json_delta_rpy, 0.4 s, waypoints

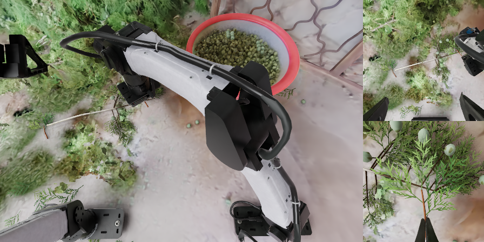R 347 110 83, 15 8 -98, 57 -82 2, 0. L 275 292 312, 45 -1 -89, 1 -100 2, 92. Camera 54 -4 564, 41 -1 -91, -1 -100 1

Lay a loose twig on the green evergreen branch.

{"right": {"position": {"x": 2.9, "y": 3.7, "z": -24.9}, "rotation": {"roll": 0.3, "pitch": 1.6, "yaw": 0.1}, "grip": 0.31}, "left": {"position": {"x": 0.0, "y": 0.0, "z": 0.1}}}
